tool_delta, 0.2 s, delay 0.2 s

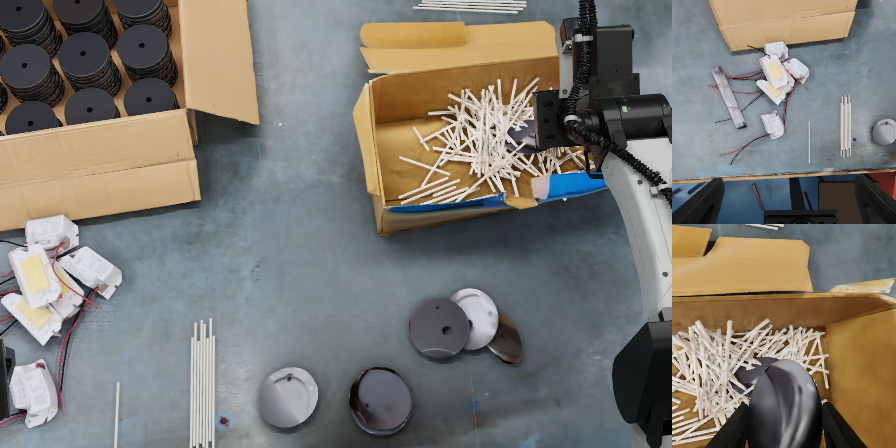R 288 957 487, 2 87 49, 99 -7 8, 52. L -347 760 135, -1 90 44, 100 -2 5, 94. Camera 1071, 0 94 33, 100 0 0

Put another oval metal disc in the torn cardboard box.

R494491546505507495459 L500500500
